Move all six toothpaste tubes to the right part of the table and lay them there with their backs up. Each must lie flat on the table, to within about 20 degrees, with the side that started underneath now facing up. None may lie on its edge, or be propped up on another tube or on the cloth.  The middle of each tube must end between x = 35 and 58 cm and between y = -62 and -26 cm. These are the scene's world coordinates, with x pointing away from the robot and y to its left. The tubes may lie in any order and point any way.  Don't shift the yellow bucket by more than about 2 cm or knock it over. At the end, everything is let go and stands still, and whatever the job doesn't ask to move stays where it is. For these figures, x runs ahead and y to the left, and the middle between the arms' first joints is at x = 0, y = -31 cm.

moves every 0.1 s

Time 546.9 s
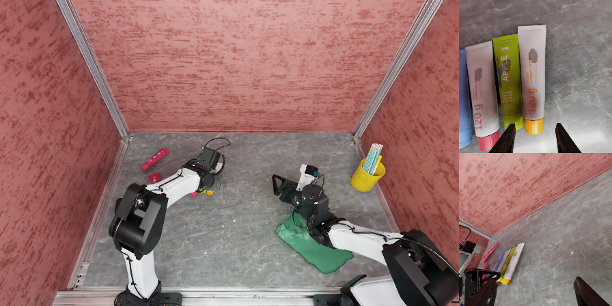C551 R548687371464528589578562512075 L482712382509588547598499482040

hold
hold
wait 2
L500510504500499501500
L501520507500498501500
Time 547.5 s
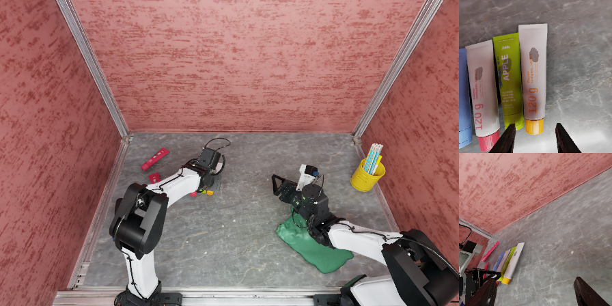C551 R548687371464528589578562512075 L482713382508588547599500483040

L501519506
L502518508
L503513509503499498500
L502513509503499498500
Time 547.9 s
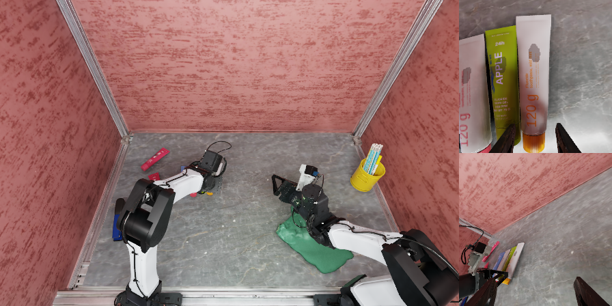C551 R548687371464528589578562512075 L483719384507589546599501484040

L505513506
L507510503
L509507501
L508504501
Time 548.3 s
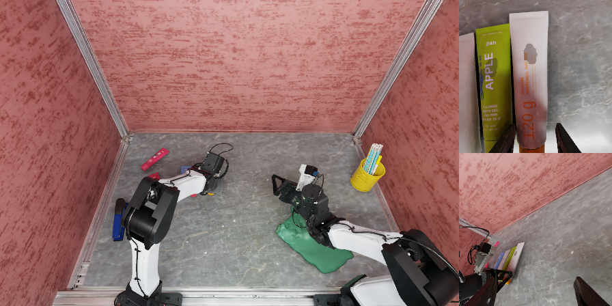C551 R548687371464528589578562512075 L484722385507588546599501484040

L504505502
L500506504
L498508506
L498508505
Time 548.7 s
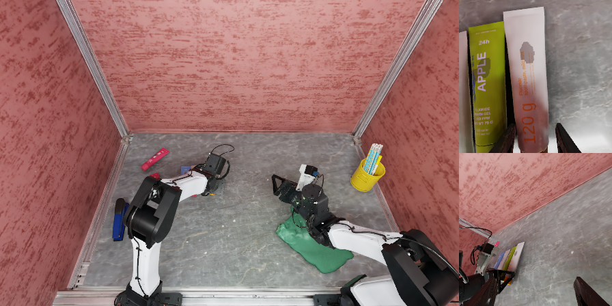C551 R548687371464528589578562512075 L485724385507588546599501484040

L498506504
L499503503
L499501502
L499502502
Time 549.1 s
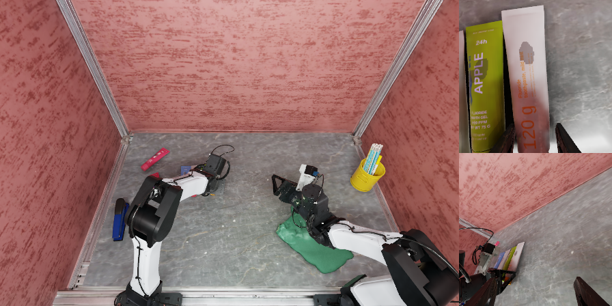C551 R548687371464528589578562512075 L485724385507588547599501484040

L498502502
L498502501
L498503500
L497504498
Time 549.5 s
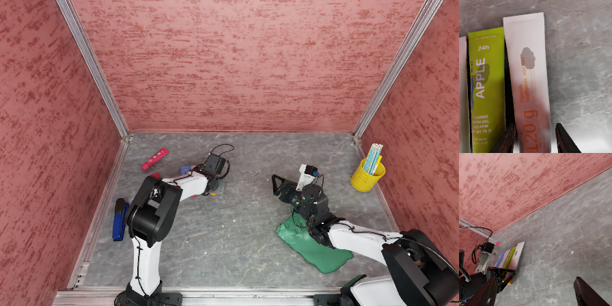C551 R548687371464528589578562512075 L485724386507587548599500485040

L498504497
L499503497
hold
hold
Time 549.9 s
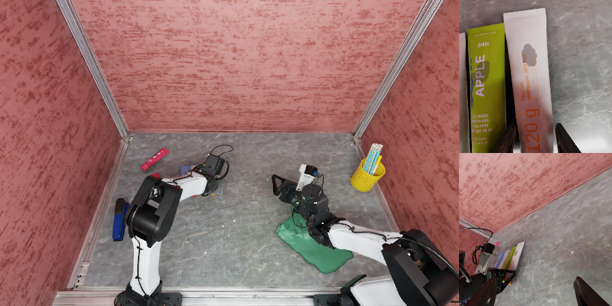C551 R548687371464528589578562512075 L485724386508588548599500485040

hold
L500500499500501501460
L500500499500501501460
L500500499500501501474
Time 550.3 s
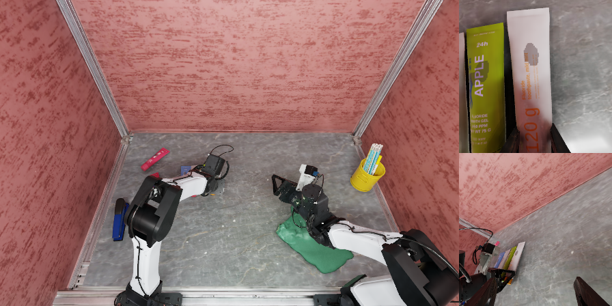C551 R548687371464528589578562512075 L485725386508588548599500484026

L499500499500500501475
L499500499500500500475
L501485502503500499490
L502470505507500497490
L502468506507500497490
R497501502499499502500 L503462505507499492490
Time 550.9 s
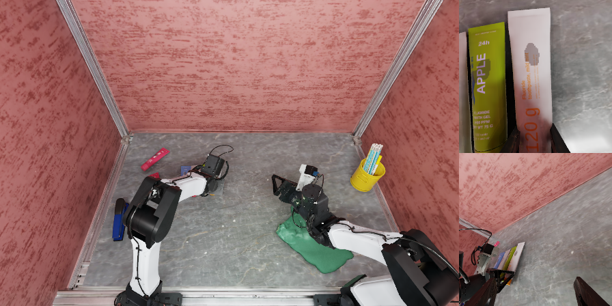C551 R548687371464529589578562512075 L485723385508587548599499484026

R494501504498497505500 L505456507506499487490
R487502507496495510500 L507454505505498479490
R483502510495493514500 L509453504503497474490
R480500512495492516500 L513455502502496470490
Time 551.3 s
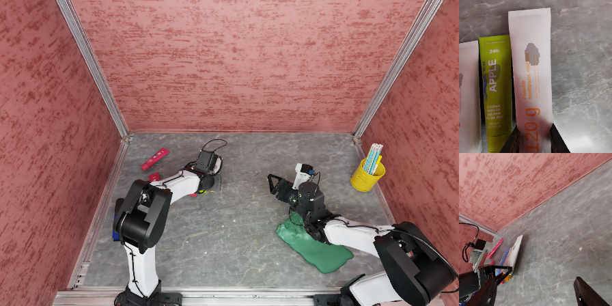C551 R543690373458530586573568512075 L484716385520585549598485486026

R480499512495492518500 L518455502502497468490
R480497512495492518500 L522455501502497466490
R480496512495492519500 L523453501503497465490
R480496513495491519500 L525451502504497464490
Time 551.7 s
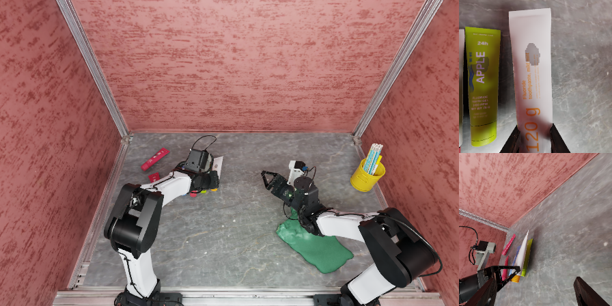C551 R537691377447528580560579512075 L487712383539580546591460492025

R481496513494491519500 L526449503505497464490
R480496512494491519500 L527448504505497464490
R480495511494491518500 L528446504506497464490
R480495511494491518500 L528446504506498464490
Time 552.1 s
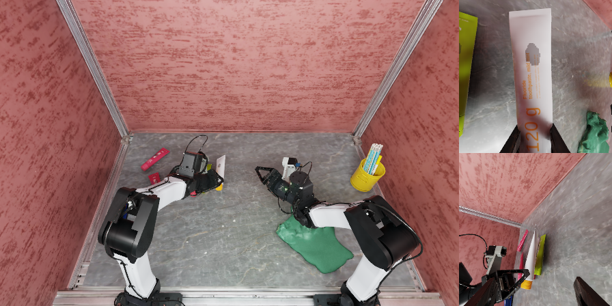C551 R529692381437524574545589510075 L493707381557568546576435499025

R481496512494492518500 L528445504506498464490
R482496512494492518500 L529445505507498463490
R482497512494492518500 L529445504507498463490
R483496512494492518500 L530446505508498463490
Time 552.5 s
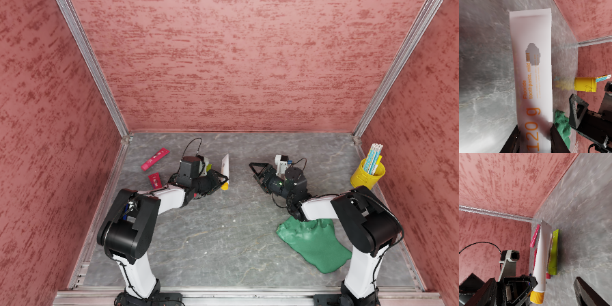C551 R522693386428518567530595506075 L498703380571550549555417506025

R483495512494492518500 L532446505508498463490
R483495511494491518500 L534453507508499463490
R483495511494491518500 L535463506507500464490
R483495511495493515500 L527468506506500470490
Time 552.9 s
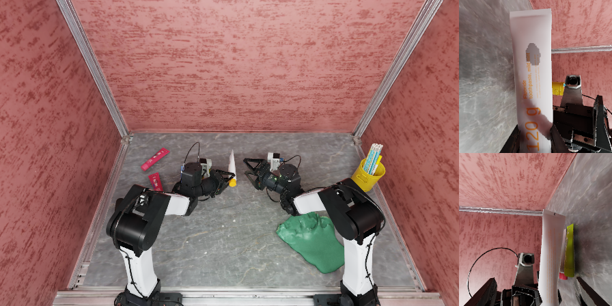C551 R515693390421510560513599501075 L506700381580529553529405509025

R485496511496495511500 L518466505507500476490
R487495509497496508500 L512460505509501481490
R490497508498497506500 L510461504510501484490
R491500506498497504500 L509469502509502487490
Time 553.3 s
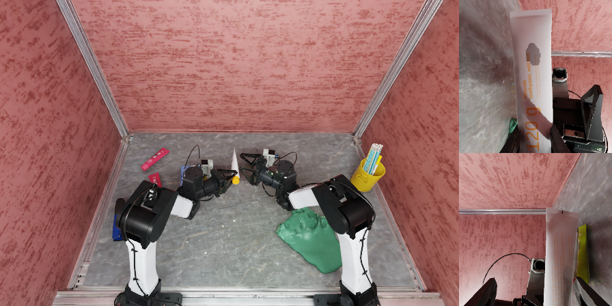C551 R512691394419504558505600499075 L508697383582517555514401509025

R491503504498498503500 L508475500507502490490
R491504502498498503500 L508478499507502491490
R491504502498498502500 L508478498507502491490
R492504503499498502500 L508480498507502492490
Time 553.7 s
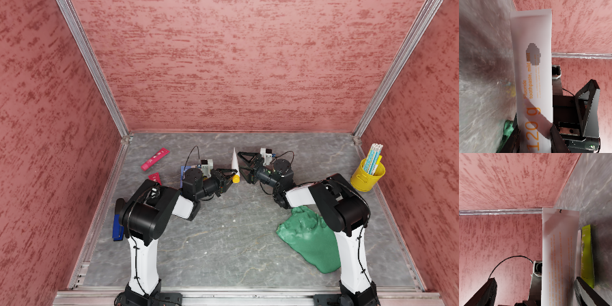C551 R509691396418503557503600498075 L508696384582512557509401508025

R493503502 L509480498506503493490
R494502500 L509480497506504494490
R495501498 L509480496506504494490
R496501498 L510480495506504495490
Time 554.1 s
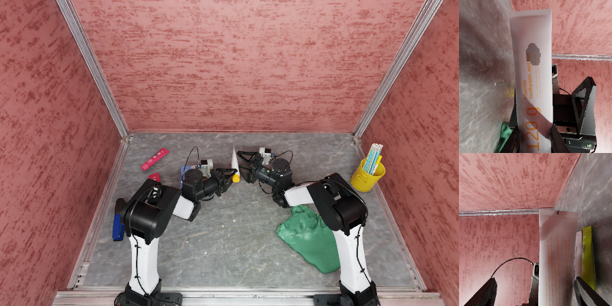C551 R509692397418503557502600498075 L508696384581510557507401508025

R496501498 L509482496506504496490
R498502498 L506487498504503497490
R499503499 L501490502503500498490
R500502499 L498493504
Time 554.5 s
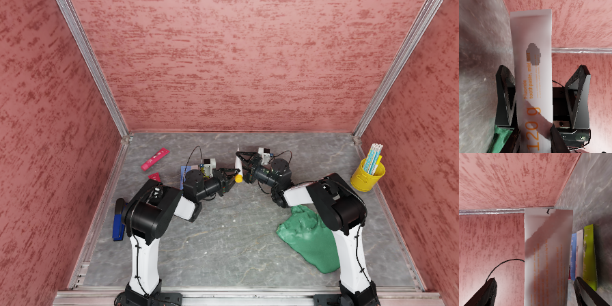C551 R508692396417502556501600498075 L511692382584505554503400504025

R500502499 L498495504
L498496504
L498497504
L498498504
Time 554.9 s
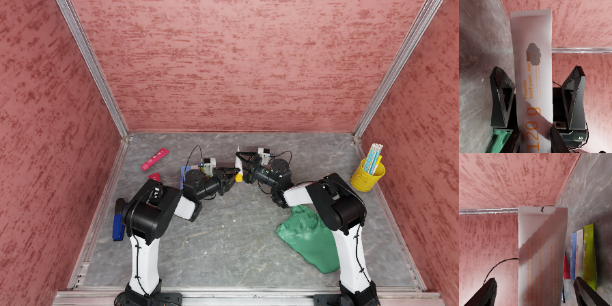C551 R508692396417502556501600498075 L511692382584504554503400503025

L499499502
hold
hold
hold
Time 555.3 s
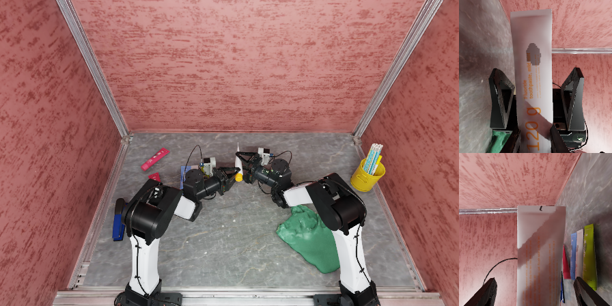C551 R508692396417502556501600498075 L511691382584504554503400503025

hold
hold
hold
R501501500499500500460
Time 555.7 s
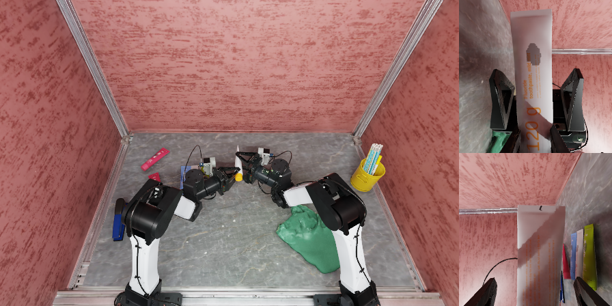C551 R508692396417502556501600498066 L510691383584504555503400503025

R501501500499500500460
R501501500499500500460
R500500500500500500461
R500500500500500500465
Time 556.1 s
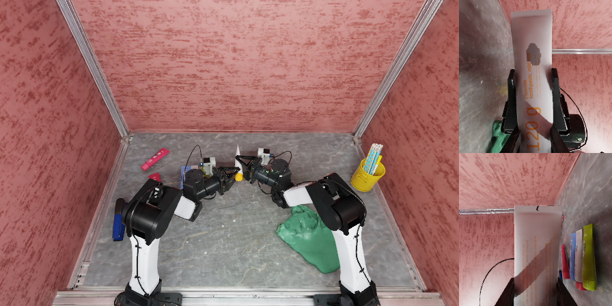C551 R508692396417503556501600498035 L510691383584504555503400502025

R500500500500500500465
R500500500500500500466
hold
L499501500500500501525
L499501500500500501525
L500501499500501501522
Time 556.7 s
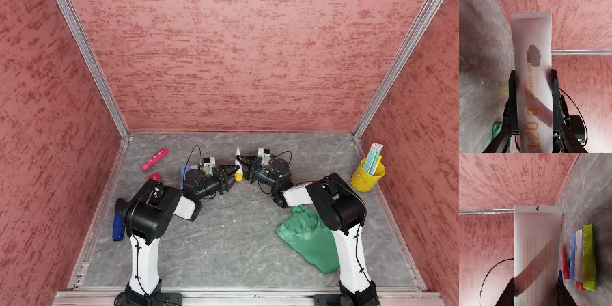C551 R508692396417503556501600497035 L510691383583504555503400502048

hold
hold
hold
hold
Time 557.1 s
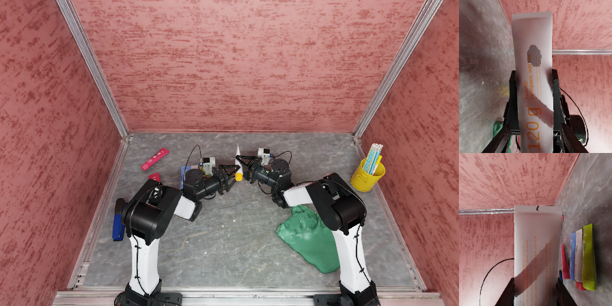C551 R508692396417503556501600497035 L510691383583504555504400502049

R512501496500500495490 L495501496500501505500
R524502493500500490490 L490501493500501510500
R538502493500501483490 L483503492499501517500
R548496497503501477490 L476504494501500521500
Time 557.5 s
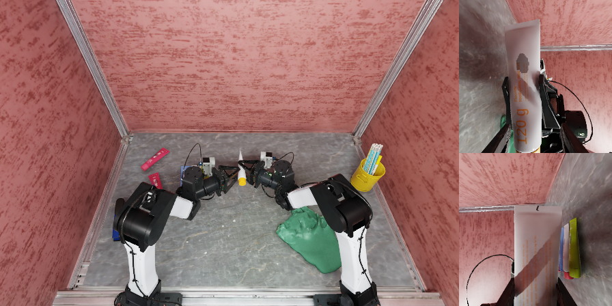C551 R513696393417513555511599494034 L508690381584512553513401502049

R540493502504502481490 L479505497501499518500
R538494500504500479490 L480519496498501521500
R537499497503499477490 L481529495495502524500
R530500495502498481490 L483525497495501520500
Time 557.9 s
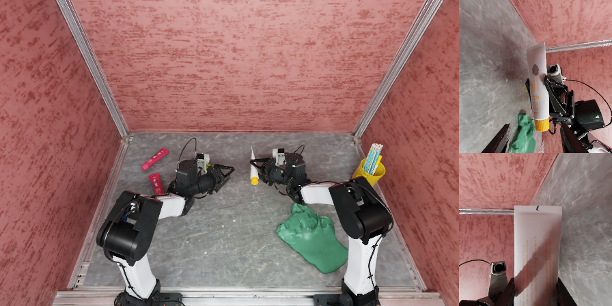C551 R525697394422528556530595494034 L502691380580527553532405500049

R537498497503499479490 L481518499497501521500
R542500499503499476490 L480518500497501523500
R533498498503499481490 L482517501497499519500
R536493501504499479490 L479519502497499522500
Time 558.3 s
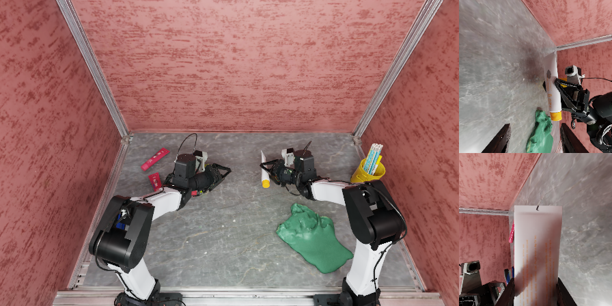C551 R536701393429544555548587492034 L499692379575541551548412499049

R539490504505499477490 L476522501497499524500
R532486505506499481490 L479519502498499520500
R539486507506500479490 L477518503498499522489
R543489505506499476490 L476520503498499524489
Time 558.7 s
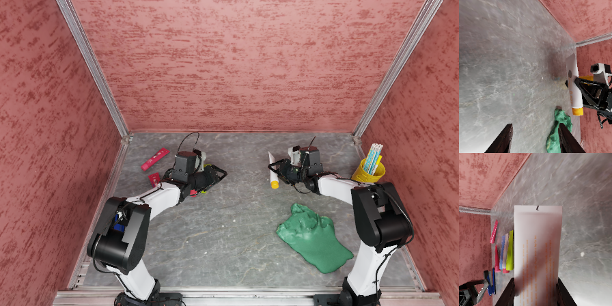C551 R545703393438556554564577493034 L494696380566555550564423499042

R535489504505499480490 L480516504498499520494
R540489505505500478490 L478518504498499522500
R543490505505500476490 L475523503497499525500
R536487505505500480490 L479521503497499521500
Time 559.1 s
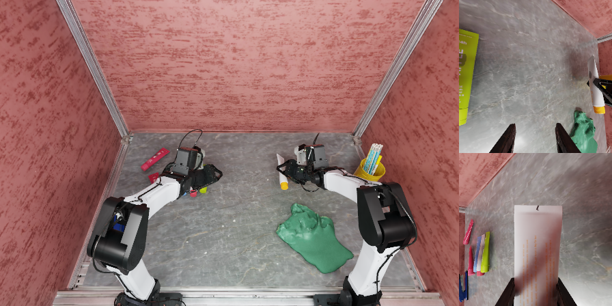C551 R555706394450568553578563494034 L489697381555566551578437497039

R541488506505500479490 L478523504497499522500
R544489506505500476490 L477529504496499525500
R536486506505499480490 L481528503496499521500
R541489507505500478490 L480530504495499523500
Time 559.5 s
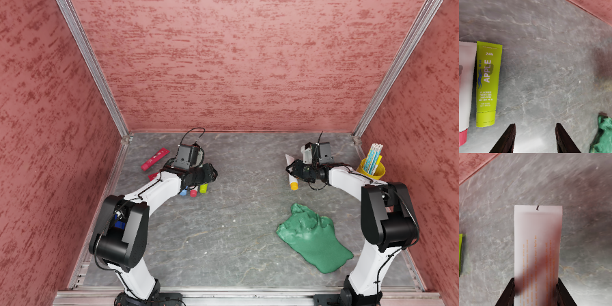C551 R566708395463576554588547495034 L484699383542574552588453496039

R545492506505500476490 L480532503495499525500
R538491506504500480490 L485528503496499521500
R539493506504500479490 L484528502496499522500
R537494507504500479490 L484528501496499521500
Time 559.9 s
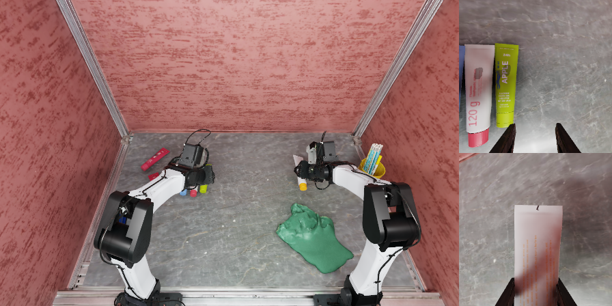C551 R575709395476580555595531496034 L481704384528581551595469496039

R536496507503500480490 L484527503496499521500
R530495506502501484490 L487524502496499517500
R526498506502501486490 L488523501496499515500
R522501506501501487490 L490522500496498514500
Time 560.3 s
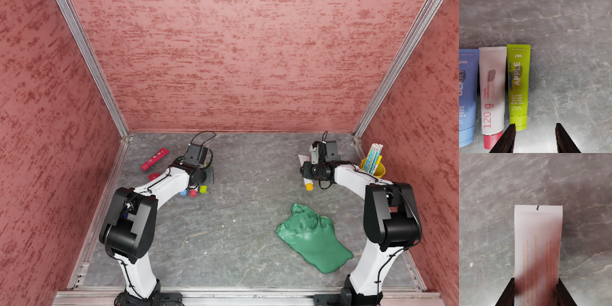C551 R581710396487582556598517497034 L478707385517584551598483495039

R521504505501501488490 L492522500497498513500
R520503505501501489490 L493521500496498512500
R519501506502501490490 L493520500496498511500
R518500506502502491490 L492519500497498510500
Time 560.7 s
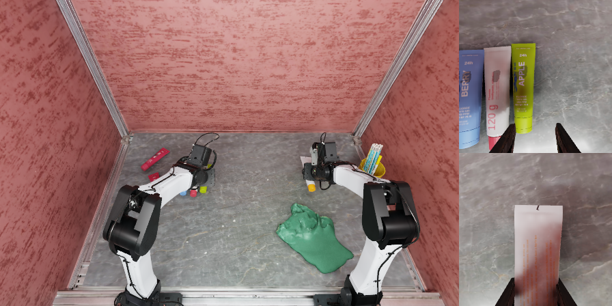C551 R584712396493583555600509498034 L477709385511586551599491495039

R518502505502502491490 L493519500497498510500
R518503504501502491490 L493520499496499510500
R516502503501502493490 L494520499496499509500
R513500502501501494490 L494518499496498507500
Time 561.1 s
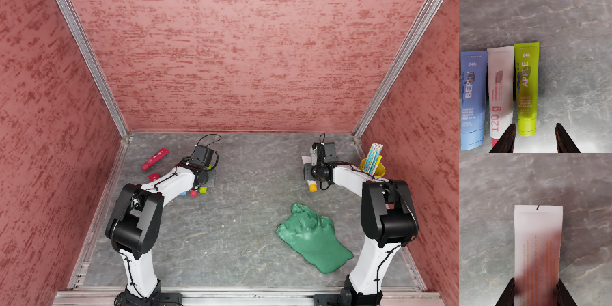C551 R586714397498583556600504498034 L477710386506586551600496494039

R511499501501501496490 L495515499497498505500
R511499501500502496490 L496514499497498505500
R510499500500502497490 L496514499497498504500
R510500500500502497490 L496514498497498504500
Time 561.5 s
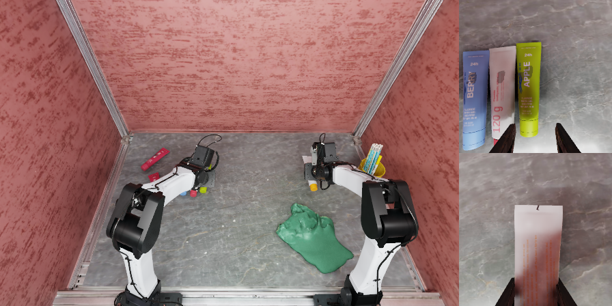C551 R587713398499582557600502498034 L476711386505586550600498495039

R509500500 L497513498497498503500
R506500499 L498508498498499502500
R502500499 L499504499
hold
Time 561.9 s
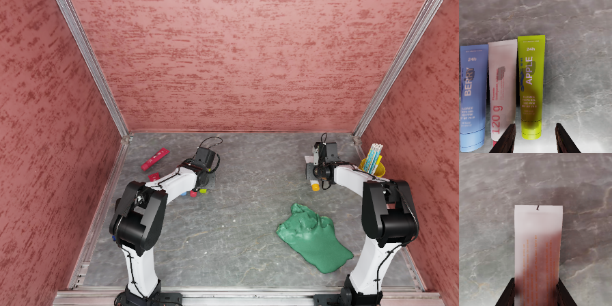C551 R589713398502582557600500496034 L475714385502587548600500495039

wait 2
R499510497497498500490 L499508503
R499517496495497500490 L499515505
R499523495494497500490 L499519507
R498520495495497501490 L499516506
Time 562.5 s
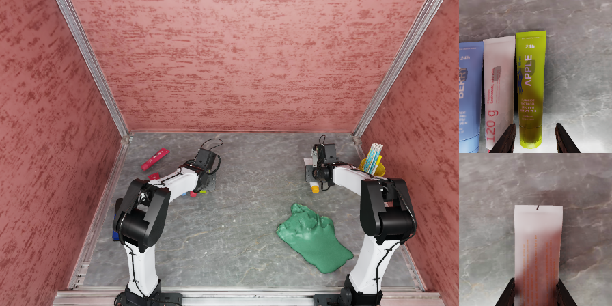C551 R590718397502584554600499498034 L476718386501588547600501495039

R498516496496497501490 L500513506
R498512498497498502490 L500511506
R498511499497498502490 L499513505
R498511499497498502490 L498514504
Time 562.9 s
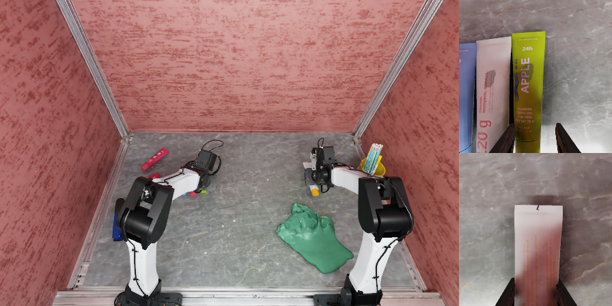C551 R590722395502586551600498499034 L476720387502588548600501495039

R498509499498498502490 L498513503
R497508500498497502490 L497514502
R497508500498497502490 L497515502
R497507500498498502490 L497513501
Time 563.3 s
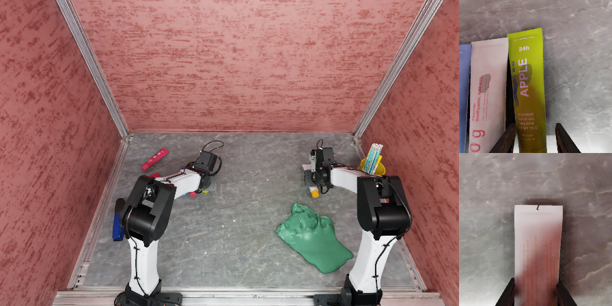C551 R590724395502587549600498501034 L477723389502587549600501496039

R497504501499498502490 L496510500
R497501501 L496507499
R497500502 L496505499
R497500502 L496505499
